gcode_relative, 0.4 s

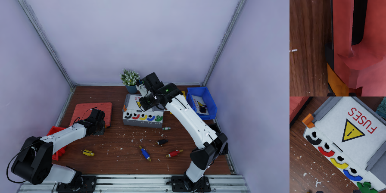R 329 -64 291, 45 33 -83, 59 -81 0, 32. L 318 222 56, 51 2 -86, 86 5 51, 16. Camera -117 -69 877, 64 1 -77, 0 -100 -1

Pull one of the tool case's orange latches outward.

T1 G91 G1 X0.0 Y0.0 Z0.0 A0.0 B0.0 C0.0 S32.2
T2 G91 G1 X-1.1 Y-1.3 Z-12.6 A0.0 B0.0 C0.0 S16.6
